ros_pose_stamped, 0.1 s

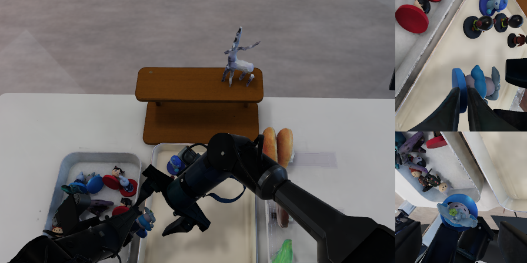R 253 115 154, -26 65 -71, -52 -72 -46, 68. L 230 159 147, 51 -32 -80, 46 -69 56, 7. Camera 5 -12 866, 52 7 -85, 6 -100 -4
right_pose: {position: {x: 0.2527, y: 0.1145, z: 0.1539}, orientation: {x: -0.901, y: 0.212, z: 0.219, w: 0.310}}
right_gripper: {position: 0.0681}
left_pose: {position: {x: 0.2298, y: 0.1590, z: 0.1466}, orientation: {x: 0.896, y: 0.311, z: 0.199, w: 0.246}}
left_gripper: {position: 0.0073}

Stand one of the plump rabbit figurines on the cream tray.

right_pose: {position: {x: 0.2513, y: 0.1191, z: 0.1495}, orientation: {x: -0.896, y: 0.231, z: 0.222, w: 0.307}}
right_gripper: {position: 0.0691}
left_pose: {position: {x: 0.2296, y: 0.1591, z: 0.1466}, orientation: {x: 0.896, y: 0.312, z: 0.199, w: 0.245}}
left_gripper: {position: 0.0000}
